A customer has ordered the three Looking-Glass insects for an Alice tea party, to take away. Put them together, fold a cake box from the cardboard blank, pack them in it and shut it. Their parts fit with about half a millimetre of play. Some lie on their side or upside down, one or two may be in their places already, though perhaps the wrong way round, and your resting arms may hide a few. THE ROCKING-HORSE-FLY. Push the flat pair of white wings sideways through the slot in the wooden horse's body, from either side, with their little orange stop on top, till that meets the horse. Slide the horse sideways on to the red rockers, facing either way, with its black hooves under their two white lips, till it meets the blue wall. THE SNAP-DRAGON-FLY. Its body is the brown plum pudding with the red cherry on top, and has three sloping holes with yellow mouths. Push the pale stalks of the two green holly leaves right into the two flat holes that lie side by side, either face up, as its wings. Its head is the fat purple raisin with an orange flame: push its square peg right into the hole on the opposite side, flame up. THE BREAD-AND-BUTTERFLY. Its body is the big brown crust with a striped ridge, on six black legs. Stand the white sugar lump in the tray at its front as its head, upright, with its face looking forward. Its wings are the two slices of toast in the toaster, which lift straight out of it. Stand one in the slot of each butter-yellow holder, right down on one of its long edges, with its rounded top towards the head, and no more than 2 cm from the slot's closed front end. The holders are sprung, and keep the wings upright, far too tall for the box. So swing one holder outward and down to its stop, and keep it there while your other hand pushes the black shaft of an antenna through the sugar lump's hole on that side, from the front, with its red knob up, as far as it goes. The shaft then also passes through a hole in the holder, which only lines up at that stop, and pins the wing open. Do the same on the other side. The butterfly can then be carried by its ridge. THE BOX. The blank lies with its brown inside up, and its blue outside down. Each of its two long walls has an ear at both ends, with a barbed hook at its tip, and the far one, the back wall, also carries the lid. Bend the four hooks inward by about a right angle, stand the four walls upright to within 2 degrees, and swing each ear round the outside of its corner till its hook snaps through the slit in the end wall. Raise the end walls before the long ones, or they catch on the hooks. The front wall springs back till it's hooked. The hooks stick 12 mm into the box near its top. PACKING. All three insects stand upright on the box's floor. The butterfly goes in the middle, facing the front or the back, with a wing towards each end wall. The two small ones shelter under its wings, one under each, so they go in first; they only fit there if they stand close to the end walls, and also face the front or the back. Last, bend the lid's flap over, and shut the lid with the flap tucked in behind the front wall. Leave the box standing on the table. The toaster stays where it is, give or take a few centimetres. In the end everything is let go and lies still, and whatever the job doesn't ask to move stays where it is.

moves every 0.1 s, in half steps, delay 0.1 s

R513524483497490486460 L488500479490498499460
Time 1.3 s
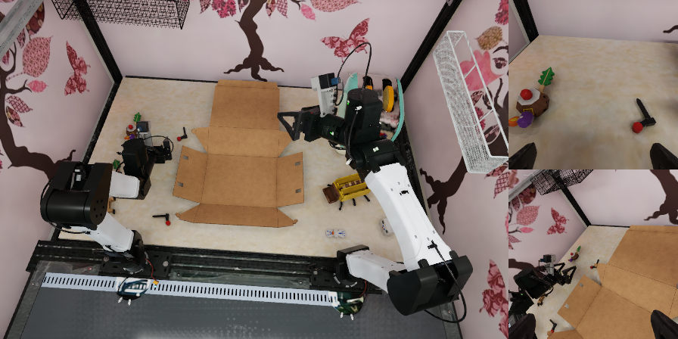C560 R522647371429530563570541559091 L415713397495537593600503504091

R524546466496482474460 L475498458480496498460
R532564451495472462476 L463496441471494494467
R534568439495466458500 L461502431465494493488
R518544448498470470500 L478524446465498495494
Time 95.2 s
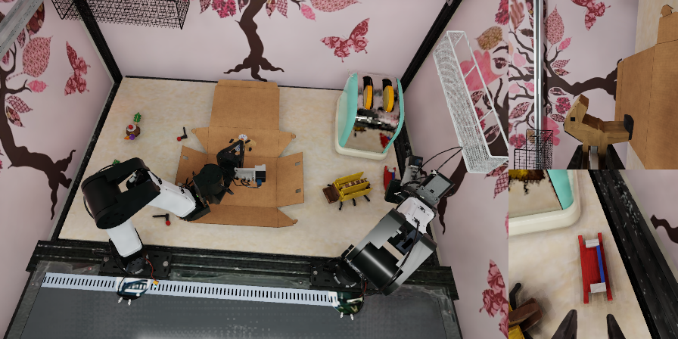C560 R614714356518570569597499476024 L491690379540500592500600500017

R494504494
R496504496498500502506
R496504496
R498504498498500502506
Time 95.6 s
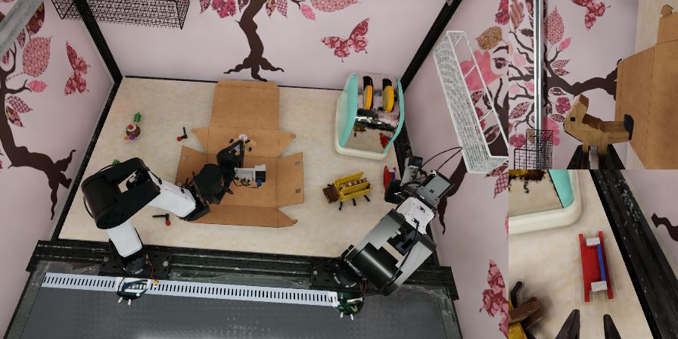C560 R614714355517570569597500476020 L491690379540500592500600500017

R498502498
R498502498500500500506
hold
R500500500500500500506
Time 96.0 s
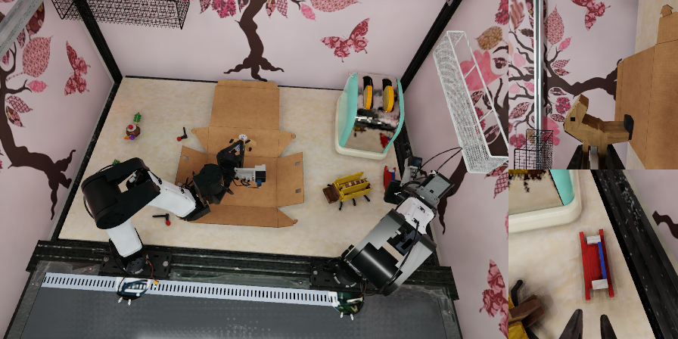C560 R613714355517571569597500476015 L491690379540500592500600500017

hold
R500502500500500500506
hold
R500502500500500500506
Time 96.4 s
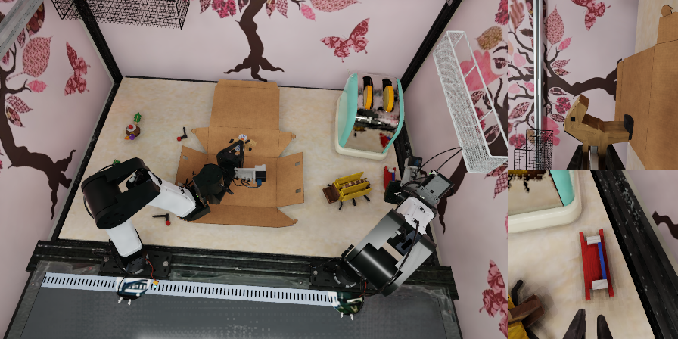C560 R613714355517571569597500476011 L491690379540500592500600500017

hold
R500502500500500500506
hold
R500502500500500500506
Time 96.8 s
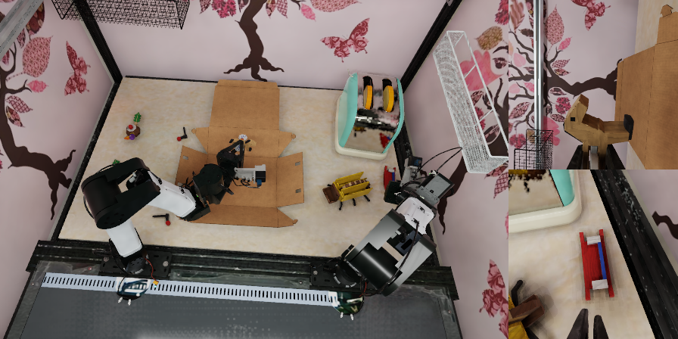C560 R613714355517571569597500476007 L491690379540500592500600500017

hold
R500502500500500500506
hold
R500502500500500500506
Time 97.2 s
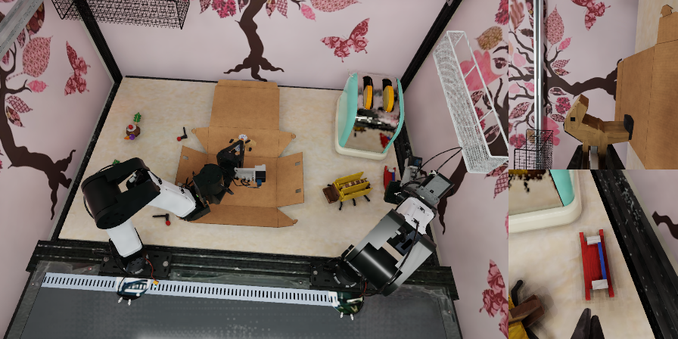C560 R613714355517571569597500476003 L491690379540500592500600500017

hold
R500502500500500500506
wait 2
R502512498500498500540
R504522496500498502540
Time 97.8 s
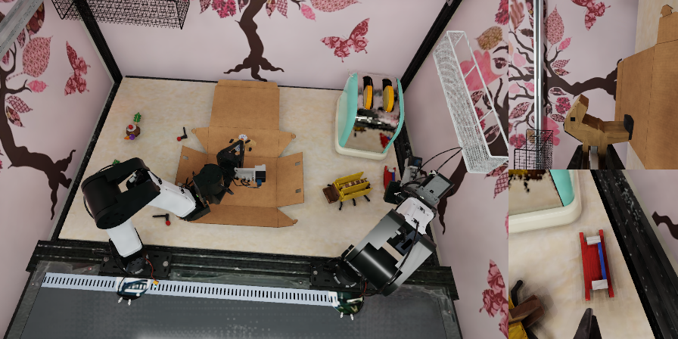C560 R613714355517571569597500476009 L491690379540500592500600500017

R506532496500496502540
R506532496500496500519
R510526497504494498511
R510518499504494498500
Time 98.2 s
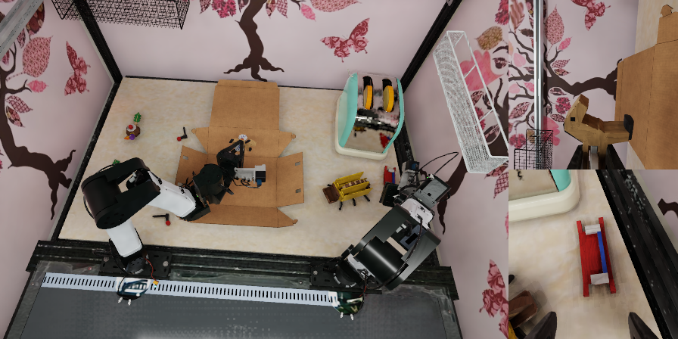C560 R613720354516572567597501476057 L491690379540500592500600500017

R510514501506494498500
R506506504504494498500
R504506502504494498500
R506508500504494500500
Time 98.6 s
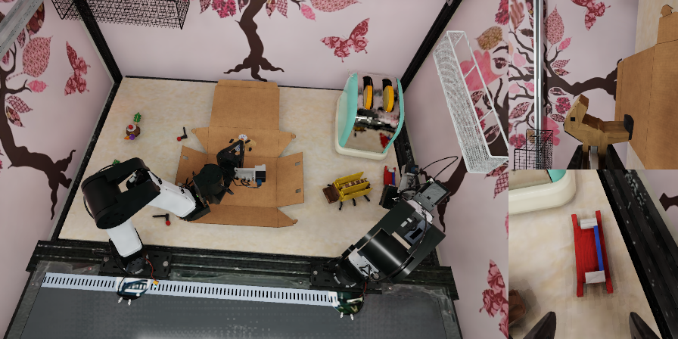C560 R614723354515572568597501477058 L491690379540500592500600500017

R506514498504494500500
R504516498
R500508500
hold
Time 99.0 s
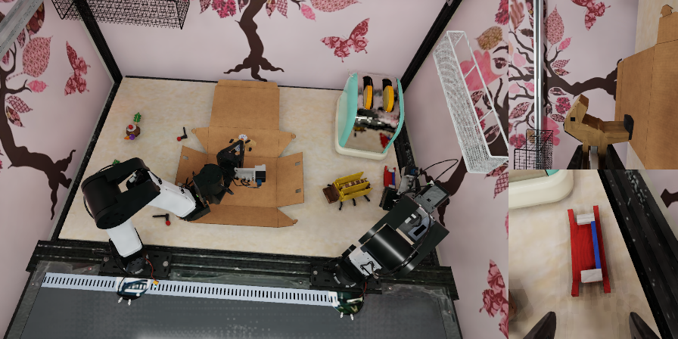C560 R615725354515572568597501478058 L491690379540500592500600500017

R502496502
hold
hold
hold
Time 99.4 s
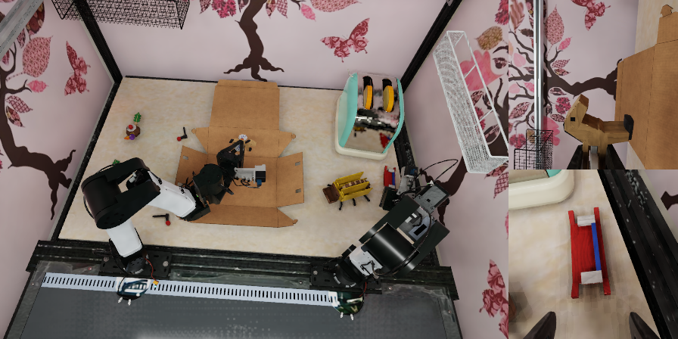C560 R615725354515571569598501478058 L491690379540500592500600500017

R503508508
R503516516
R506520522
R505510518
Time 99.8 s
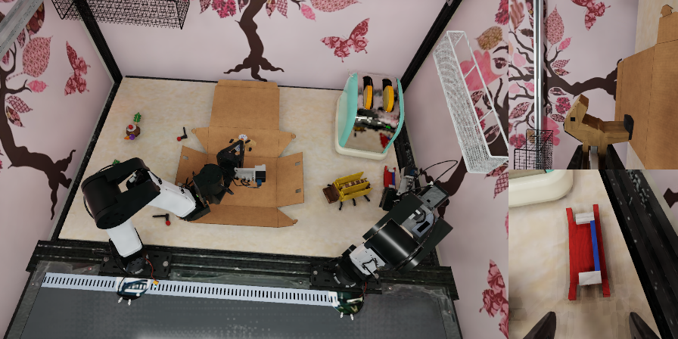C560 R616727354514571569598502479058 L491690379540500592500600500017

R505504520
R506502522
R506508522
R505508520500502498500
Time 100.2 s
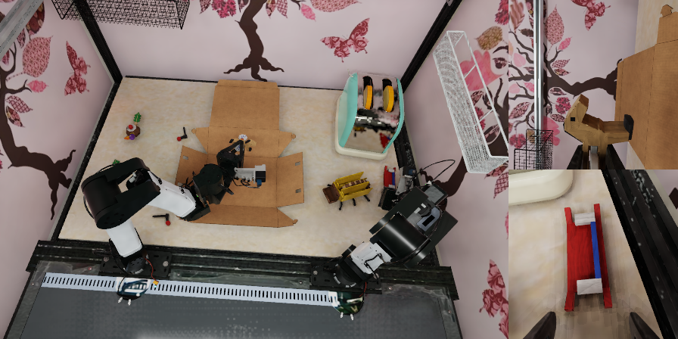C560 R616729356513571569598502480058 L491690379540500592500600500017

R509506519
R511502519
R511500515
R511496511
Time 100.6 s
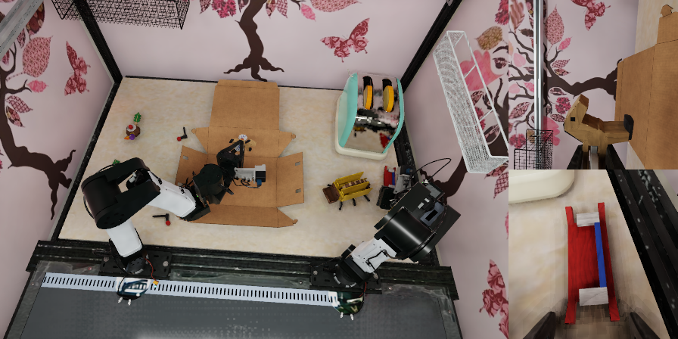C560 R616731358513571569598501481058 L491690379540500592500600500017

R509496507
R509496507
R509496507
R509496507
R509498507
R509496507
R506496506
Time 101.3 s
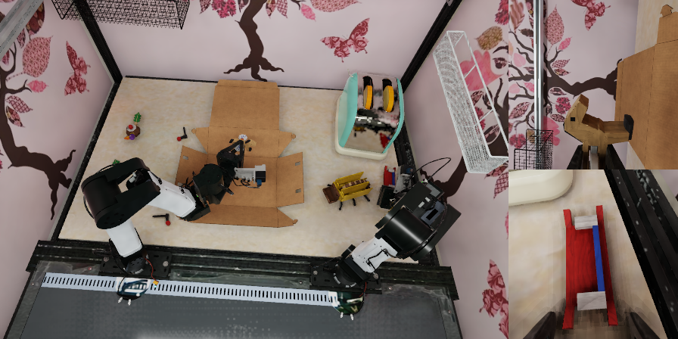C560 R616731359513571570598501480058 L491690379540500592500600500017

R504496506
R504496506
R504496506
R504496506
R504496504
R504498504
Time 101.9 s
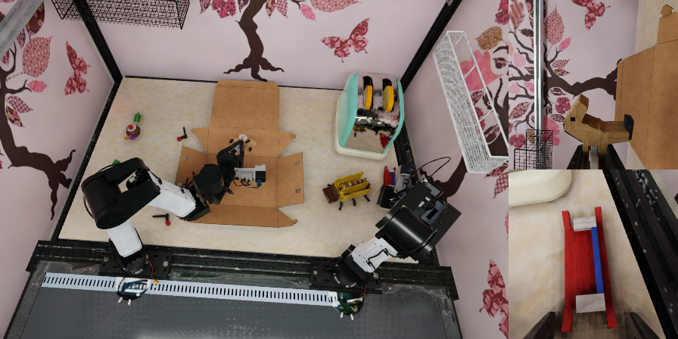C560 R616731359514571569598501480058 L491690379540500592500600500017

hold
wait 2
R502498502500502500495
R502498502500500500495
R500498502500500500492
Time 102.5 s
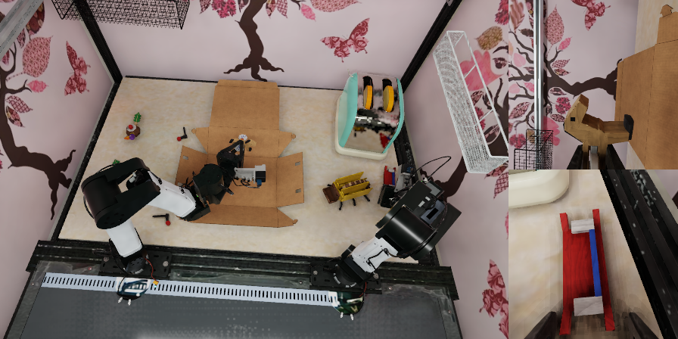C560 R617731359515571569598500479055 L491690379540500592500600500017

R500500500500500500492
R500500500500500500492
R500500500500500500492
R500500500500500500492
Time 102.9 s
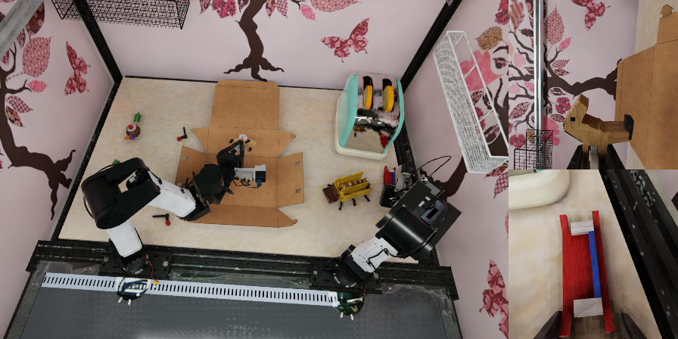C560 R617731359515571569598500479044 L491690379540500592500600500017

R500500500500500500492
R500500500500500500492
R500500500500500500492
R500500500500500500492
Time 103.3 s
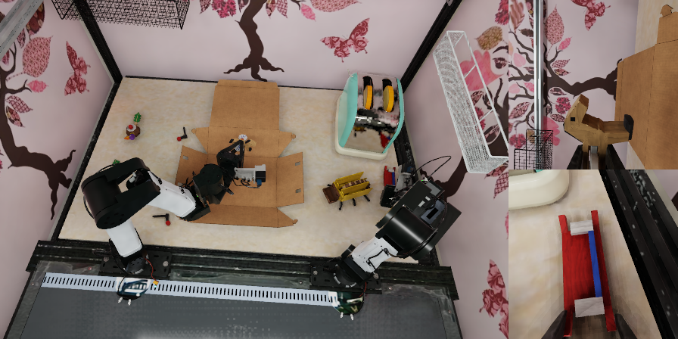C560 R617731359515571569598500479036 L491690379540500592500600500017

R500500500500500500495
R500500500500500500506
hold
hold
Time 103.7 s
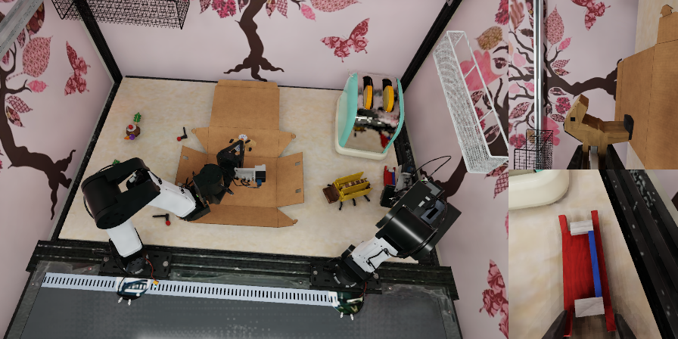C560 R617731359515571569598500479036 L491690379540500592500600500017

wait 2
R500468498
R500436498
R500404498
R498390498
R491432493
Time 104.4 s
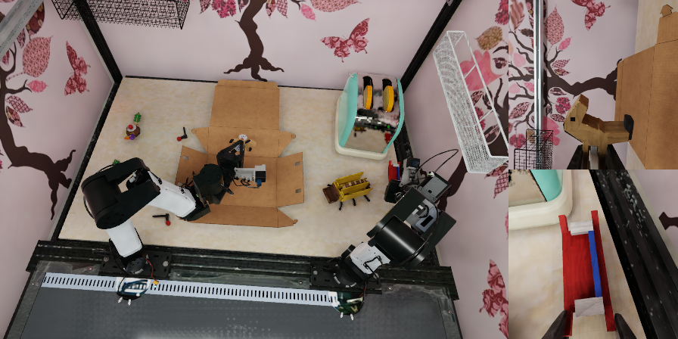C560 R618720361516569571598499479036 L491690379540500592500600500017

R485478487492500507500
R483510483491500511500
R487510487494500506500
R493502492
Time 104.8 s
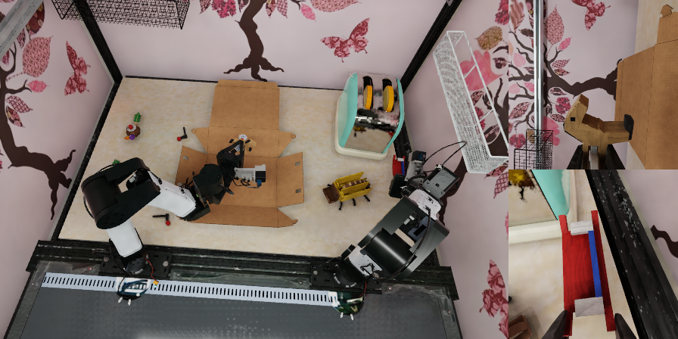C560 R618715360515570569598500479036 L491690379540500592500600500017

R496498496
R498498496
R498498496
R498498496
R498498496
R498498496
R498498496
R498498496
R498498498
hold
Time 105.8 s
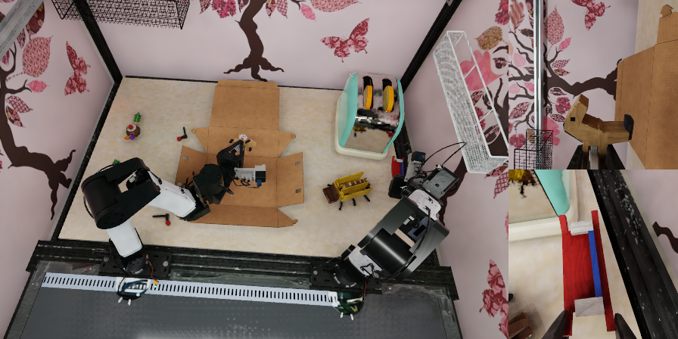C560 R617715360515571569598500479036 L491690379540500592500600500017

hold
hold
R472462506500490500500
R445426514500480500500
R418396524500468500500
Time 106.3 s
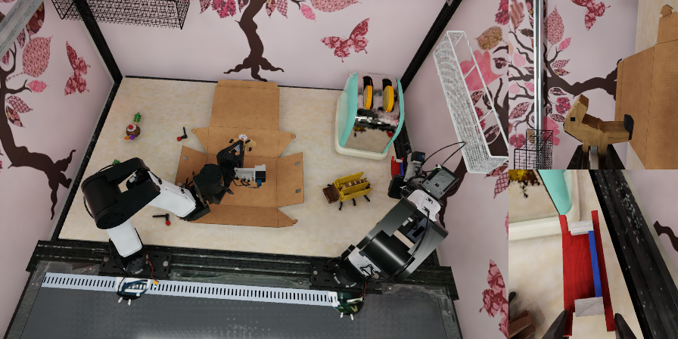C560 R615713360514571569598501480036 L491690379540500592500600500017

R408386531500462500500
R390410528496456502500
R377434523490454507500
R381454519490456507500
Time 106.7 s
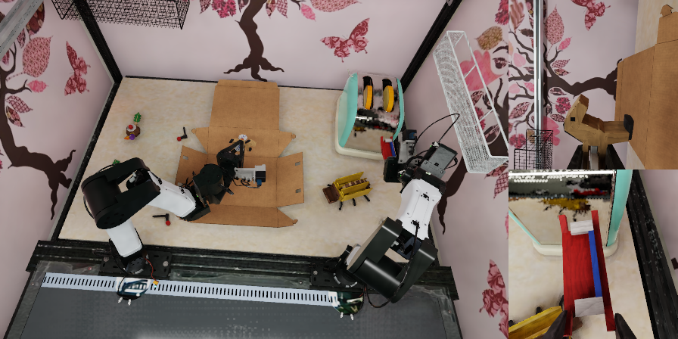C560 R602695366502569572600498499036 L491690379540500592500600500017

R397460518492460505500
R409462517496464502500
R439472511498474502500
R439474515500474502500
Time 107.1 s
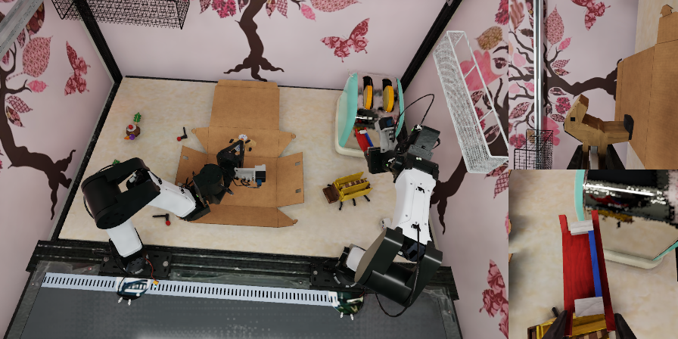C560 R586689370487571569598500519036 L491690379540500592500600500017

R433476519498470500500
R418470526500464500500
R412470531500462500500
R412474529500464502500
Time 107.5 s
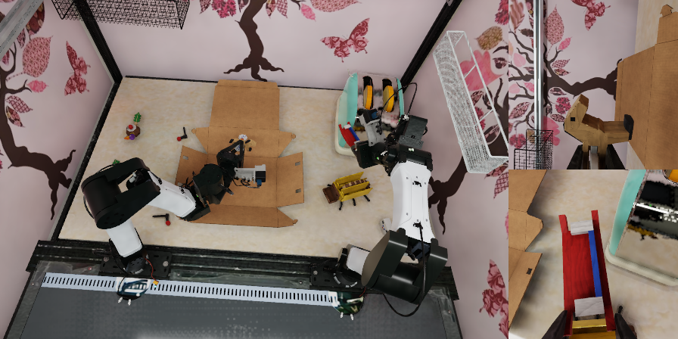C560 R575685372477572566594500533036 L491690379540500592500600500017

R414478527500464502500
R414480527500464502500
R414482529500462500500
R414484529502464500500
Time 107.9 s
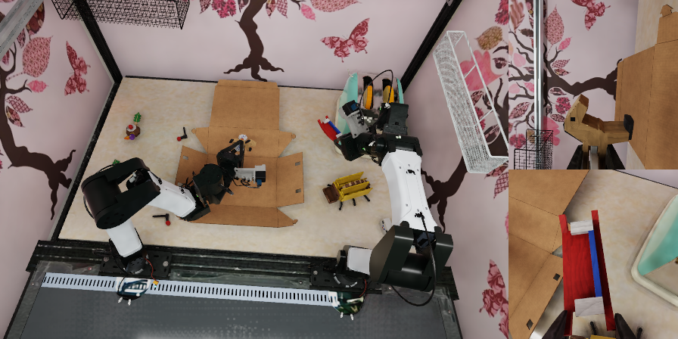C560 R561682376465572560587500550036 L491690379540500592500600500017

R412488529502462502500
R412492527502462502500
R414490529502464502500
R412494529502462502500
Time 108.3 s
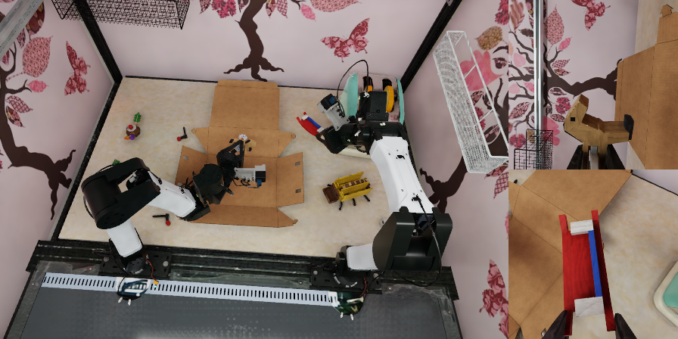C560 R548681380455572553577500564036 L491690379540500592500600500017

R410496529502462502500
R412500529502462502500
R410508527502462502500
R410512525502460502500
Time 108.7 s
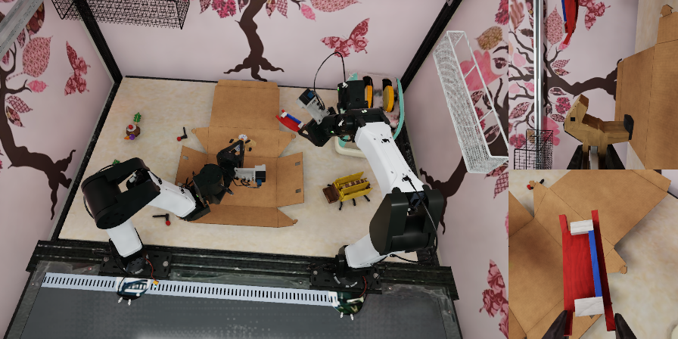C560 R535681385447572544564500577036 L491690379540500592500600500017

R410514525502460504500
R412524527504462504500
R414532525504462504500
R414538525504462504500
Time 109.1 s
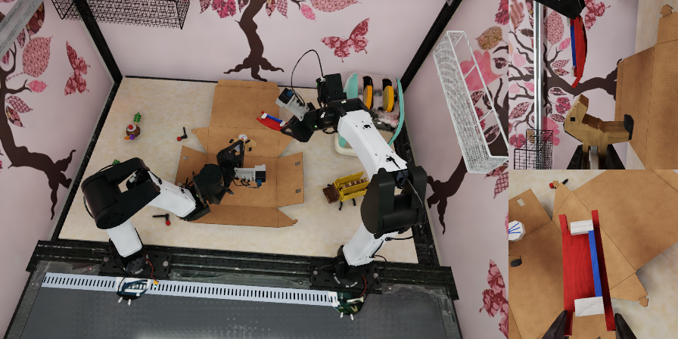C560 R522685388440572533550501587036 L491690379540500592500600500017

R420540526506466506500
R430538523506470506500
R441534516506474506500
R451526518506478506500
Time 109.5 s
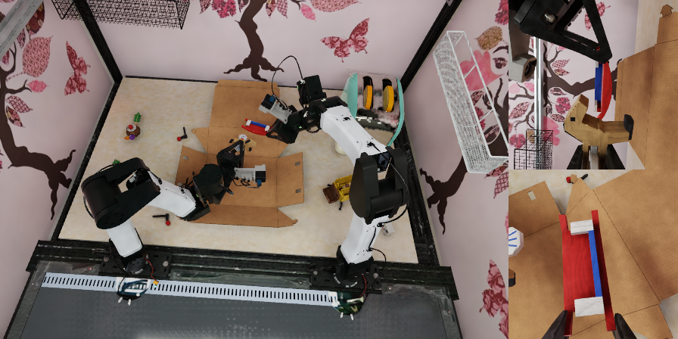C560 R512694391436573524537502593036 L491690379540500592500600500017

R459518515506482506500
R466508503506486506500
R471500494506490506500
R475498486504492506500
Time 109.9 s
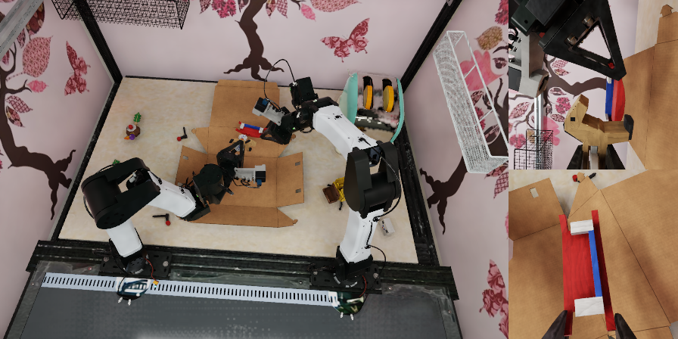C560 R507697392434572521531501595036 L491690379540500592500600500017

R481500481502492506500
R482496477502494504500
R484486479504496506500
R482482479504496506500
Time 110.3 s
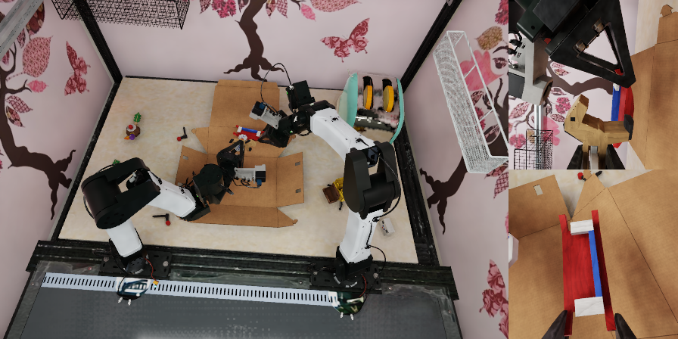C560 R506699390434572519530501596036 L491690379540500592500600500017

R487484487504496506500
R489488493
R492492495
R492492495
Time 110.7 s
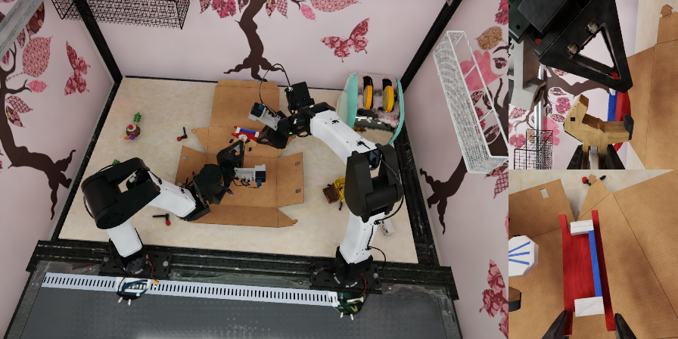C560 R505698388433572520529500596036 L491690379540500592500600500017

R494492494
R494492494
R494492494
R494492494
R494492494
R494492494
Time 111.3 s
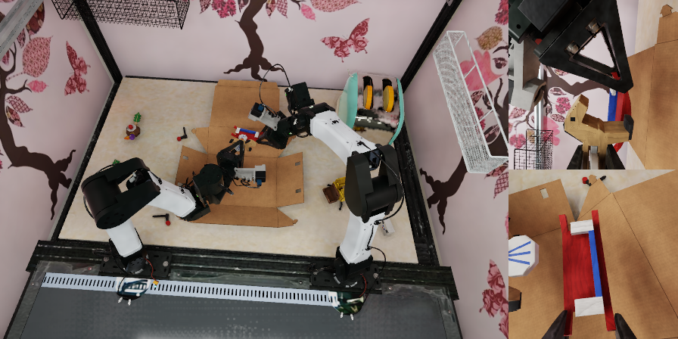C560 R504698388433571520529500596036 L491690379540500592500600500017

R494494496
R496496498
hold
hold
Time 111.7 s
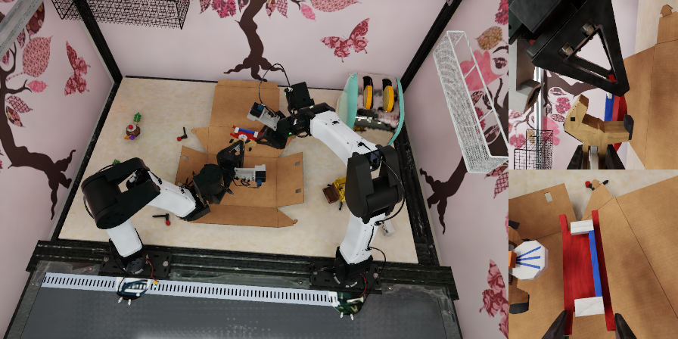C560 R504697387432570520528500596036 L491690379540500592500600500017

hold
R500502494500500500508
R497504488
R497506484
R495504484
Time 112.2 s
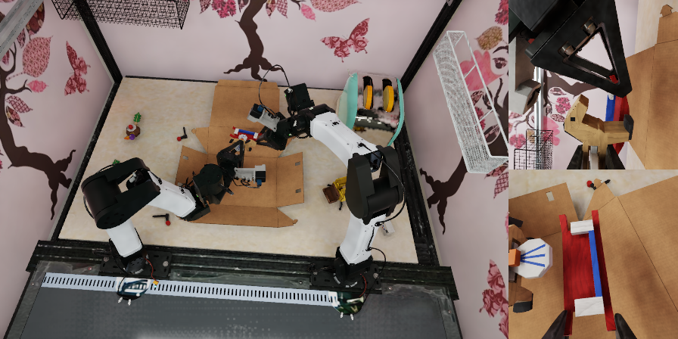C560 R503697386432570519527500596036 L491690379540500592500600500017

R497504486
R497502492
hold
R502502504
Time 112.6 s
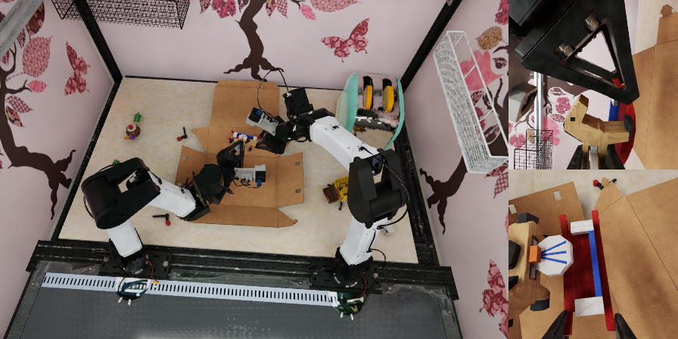C560 R502697383431570519527501596036 L491690379540500592500600500017

R504504504
R504504504
R504504504
R504504504
R504504504
R504504504
R504504504
R504504504
R504504504
R504504504
R504502504
R502502498502502496500
R501502492
R499502486
